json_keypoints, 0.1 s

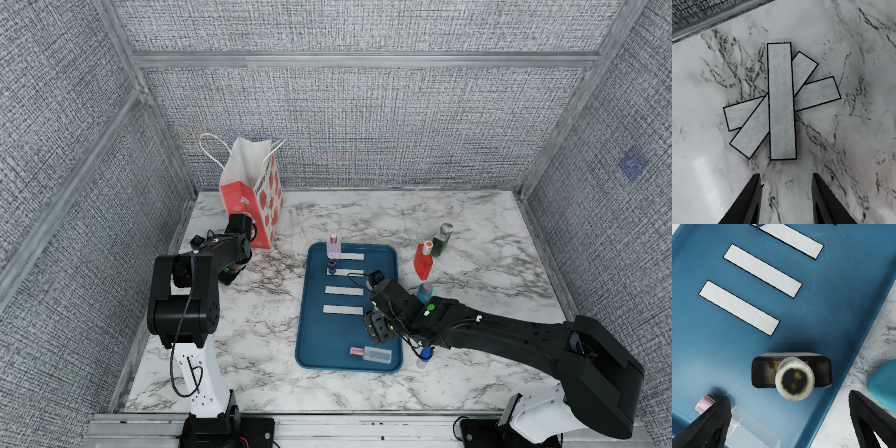R 244 -45 84, 46 24 -86, 46 -89 0, 84. L 401 395 36, 23 50 -84, 91 -42 0, 37. Camera -119 58 896, 63 1 -78, 1 -100 -1
{"right": {"points": [189.2, -73.2, 186.9, 220.4, 1.4, 84.1, 268.6, -91.0, 84.5]}, "left": {"points": [373.1, 335.6, 136.7, 427.1, 383.0, 36.5, 375.3, 407.3, 36.3]}}

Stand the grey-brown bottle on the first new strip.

{"right": {"points": [189.1, -73.3, 186.8, 220.3, 1.8, 84.2, 268.7, -91.3, 84.4]}, "left": {"points": [375.0, 341.6, 137.6, 429.3, 394.0, 40.0, 377.4, 416.7, 39.8]}}
